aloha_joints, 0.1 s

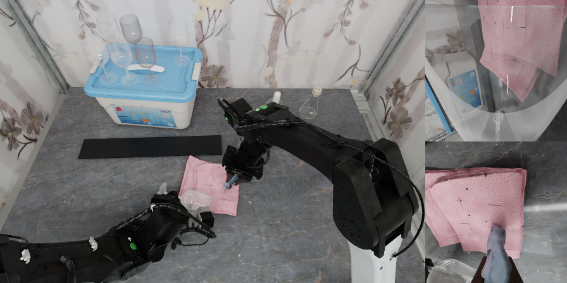R joints 31 120 95 -62 -18 45, 327 -47 66, -12 29 -95, -24 -94 -25, 21. L joints -54 85 24 18 -39 64, 277 112 65, 85 -8 -52, -51 12 -85, 6. Camera -6 -2 712, 58 2 -81, 2 -100 -1
[-0.946, 1.478, 0.426, 0.317, -0.677, 1.121, 0.07, 0.546, 2.098, 1.660, -1.076, -0.311, 0.778, 0.22]

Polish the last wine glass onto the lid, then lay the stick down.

[-0.944, 1.478, 0.431, 0.315, -0.678, 1.119, 0.00, 0.554, 2.117, 1.639, -1.088, -0.304, 0.787, 0.00]
